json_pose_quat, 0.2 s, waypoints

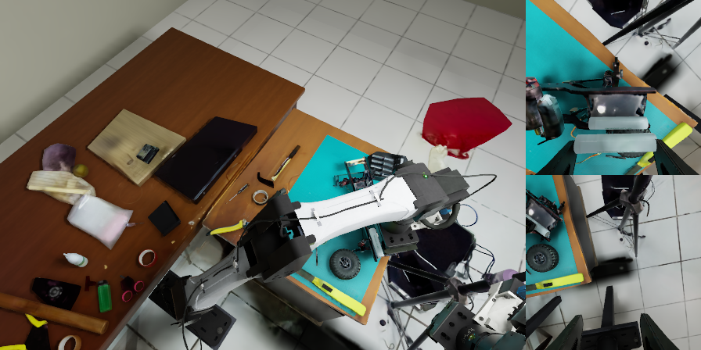R 221 -251 226, 28 -5 -96, -20 -98 0, 54. L 373 -112 118, 7 -12 -99, -75 -66 3, 70. Camera 45 13 784, 40 26 -88, 54 -84 0
{"right": {"position": [0.221, -0.251, 0.226], "rotation": [0.013, 0.985, -0.099, 0.144], "gripper": 0.054}, "left": {"position": [0.373, -0.112, 0.118], "rotation": [0.042, 0.908, -0.412, 0.056], "gripper": 0.070}}

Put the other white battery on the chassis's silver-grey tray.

{"right": {"rotation": [0.013, 0.984, -0.099, 0.145]}, "left": {"position": [0.378, -0.119, 0.116], "rotation": [0.029, 0.909, -0.409, 0.068], "gripper": 0.060}}
